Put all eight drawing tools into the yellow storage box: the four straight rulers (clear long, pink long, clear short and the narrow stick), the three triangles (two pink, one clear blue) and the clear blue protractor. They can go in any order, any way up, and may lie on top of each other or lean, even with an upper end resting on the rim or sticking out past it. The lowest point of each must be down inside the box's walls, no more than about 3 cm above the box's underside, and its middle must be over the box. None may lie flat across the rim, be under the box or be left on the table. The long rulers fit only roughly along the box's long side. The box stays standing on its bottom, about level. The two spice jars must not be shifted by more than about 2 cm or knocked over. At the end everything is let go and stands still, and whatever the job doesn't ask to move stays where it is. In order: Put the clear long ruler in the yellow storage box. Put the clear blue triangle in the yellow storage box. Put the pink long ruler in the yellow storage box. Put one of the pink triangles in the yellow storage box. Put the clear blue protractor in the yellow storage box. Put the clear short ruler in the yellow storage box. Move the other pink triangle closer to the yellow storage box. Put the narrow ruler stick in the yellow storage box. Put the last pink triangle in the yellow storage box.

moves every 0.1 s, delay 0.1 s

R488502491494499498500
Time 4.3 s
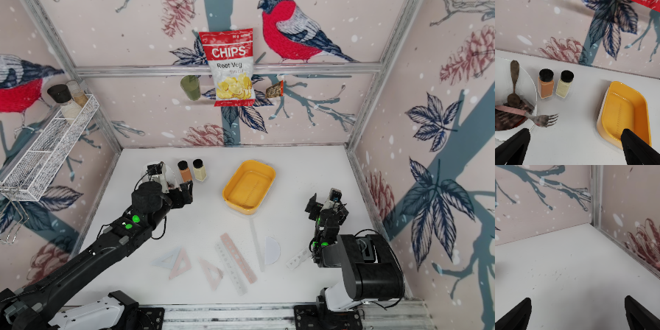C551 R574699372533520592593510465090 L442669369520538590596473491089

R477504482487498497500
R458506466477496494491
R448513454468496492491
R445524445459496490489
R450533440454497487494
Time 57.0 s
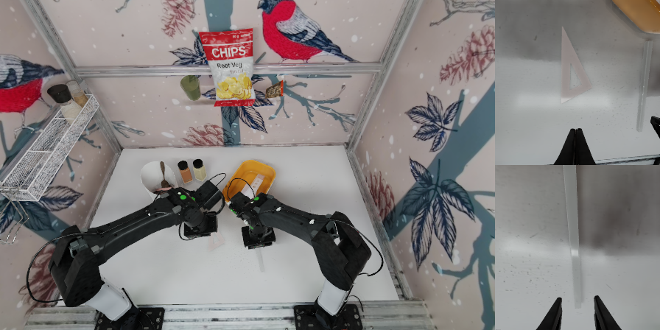C551 R508713333502600499599498514032 L465699339514598516599485506000

R500500500500500500500 L500500500500500500500
hold
hold
L502499502
L503499503
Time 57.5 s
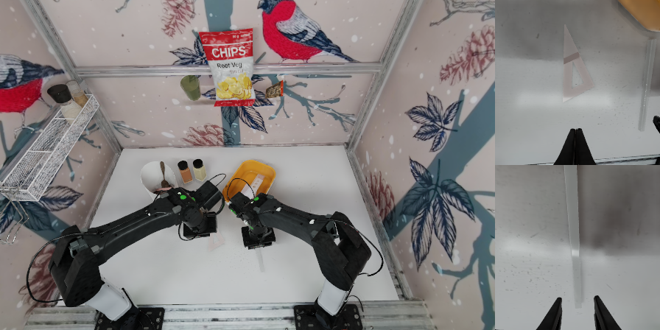C551 R507713333502600499599498514032 L465699339513598515599486507000

L503499504
R498515501502497502500 L503499504
R498529501503494503500 L503499504
R500534500502495502500 L503499503
R498530502502496502500 L503499503
R495522505502497502500 L503499503
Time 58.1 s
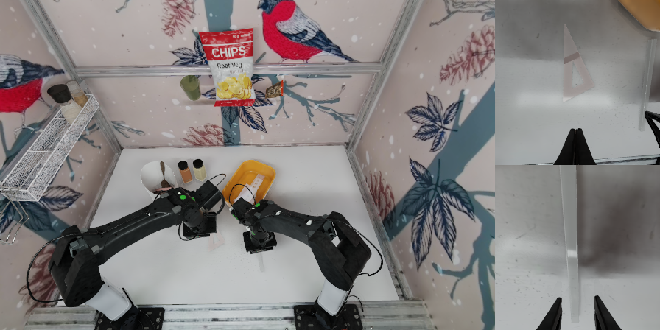C551 R508721332501600500599499517032 L465699339513598515599486507000

R496520504 L502499503
R499519502 L502499503
R500518500 L502499503
R501518499 L502499503
R502518499 L502499503
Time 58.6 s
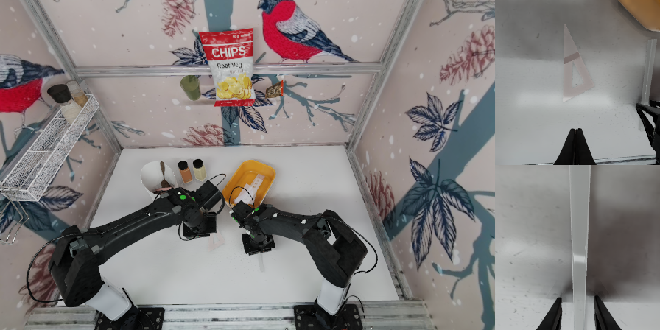C551 R507725333499600502598501518032 L465699339513598515599486507000

R502515499499499499492 L502499502
R503514498499499499492 L502499502
R504514498499499498495 L502499502
R504514498 L502499502
R504514497 L502499502
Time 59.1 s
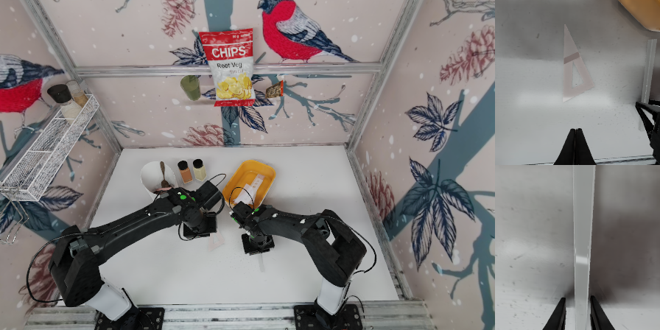C551 R506726333498600503598501518024 L465699339513598515599486507000

R504514497 L502499502
R504514498498499498491 L501500502
R504514497498499498491
R504512497498499498495
R504512497
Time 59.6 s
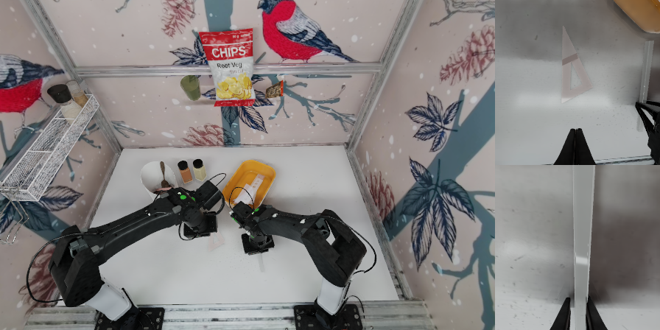C551 R506726333498600503598501518016 L465699339514598515599485506000

R504512496498499498500
R504512497
R504512497498499498492
R504512496498499498492
R504512496498499498500
R504512496497499498500
